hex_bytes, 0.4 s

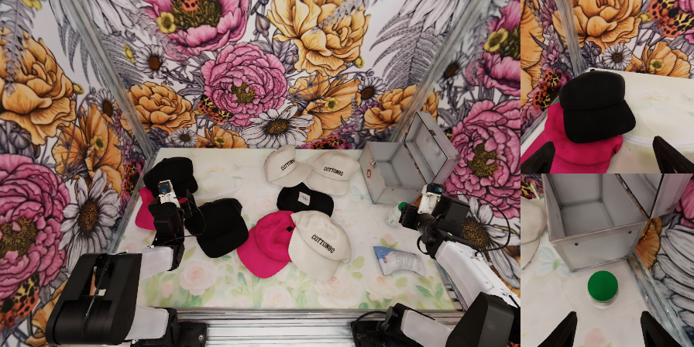R 506 652 385, 29 61 73, 94 -3 -35, 59. L -295 648 445, -30 22 93, 95 2 30, 93. Camera 795, 0 76 64, 100 0 0

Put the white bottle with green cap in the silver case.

7777BE8017E47C08255C5800800800800800800000
